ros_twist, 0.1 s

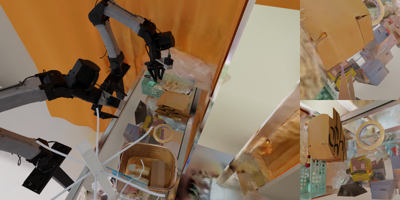R 241 -55 241, 63 38 -67, -4 -85 -52, 88. L 296 229 148, 35 -56 -75, -58 -76 29, 29. Camera 519 -435 820, -24 60 -77, 93 37 0

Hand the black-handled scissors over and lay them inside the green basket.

right_twist: {linear: {x: 0.003, y: -0.014, z: 0.009}, angular: {x: -0.28, y: 0.00, z: -0.09}}
right_gripper: {position: 0.088}
left_twist: {linear: {x: 0.005, y: 0.039, z: -0.007}, angular: {x: 0.27, y: -0.12, z: -0.04}}
left_gripper: {position: 0.000}
